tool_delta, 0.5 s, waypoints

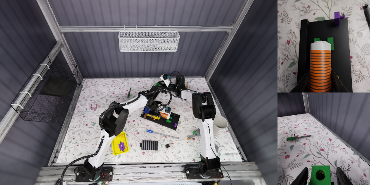R 152 786 717, -85 25 46, 47 -1 88, 52. L 157 819 475, 60 80 -6, -39 23 -89, 37. Camera 872, 0 78 63, 100 0 0

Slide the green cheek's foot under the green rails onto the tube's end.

R498499499500500501501 L500500500500500500463
